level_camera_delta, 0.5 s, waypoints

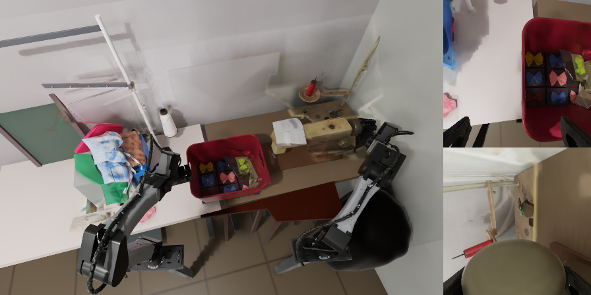R 668 1016 717, 0 49 87, 7 87 -49, 93. L -201 893 416, 5 84 54, 97 -17 18, 92. Camera 1184, -2 86 52, 100 3 0

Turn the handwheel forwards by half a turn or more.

R495500505467512483501 L500500500500500500501
